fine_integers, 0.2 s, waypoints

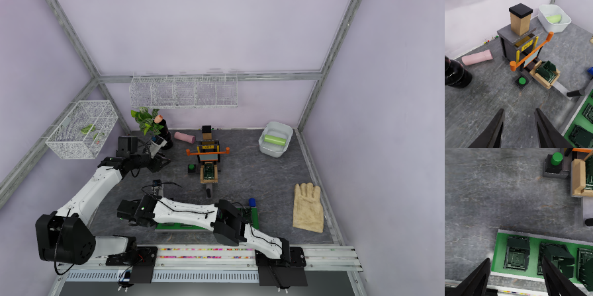R 168 177 135, 54 9 -84, 15 -99 0, 63. L 358 190 213, 56 -54 -63, -67 -74 4, 42. Camera -128 -87 884, 63 2 -77, 1 -100 -2
16829,17710,13478,-29571,-2260,-8817,6333,35793,18951,21292,24019,-9022,11178,4168

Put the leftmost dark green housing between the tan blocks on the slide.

16253,17498,12683,-30040,-2436,-8493,6354,34676,20243,18291,25049,-9386,9952,4180
